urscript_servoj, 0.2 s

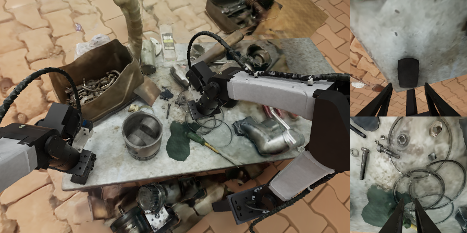R joints 22 104 67 -45 3 19, 327 -196 41, 15 0 -99, 3 -100 1, 22. L joints -23 88 51 -48 0 4, 240 211 46, 7 -4 -100, -45 -89 0, 63. Camera 53 46 623, 43 -24 -87, -27 -96 13
servoj([0.3764, 1.8146, 1.1613, -0.7819, 0.0539, 0.3383]) # right
rq_move(194) # right
servoj([-0.4050, 1.5359, 0.8843, -0.8397, 0.0076, 0.0660]) # left
rq_move(83) # left

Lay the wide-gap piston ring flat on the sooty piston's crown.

servoj([0.3726, 1.8367, 1.1482, -0.7366, 0.0509, 0.3283]) # right
rq_move(197) # right
servoj([-0.4058, 1.5505, 0.8374, -0.7796, 0.0069, 0.0661]) # left
rq_move(79) # left
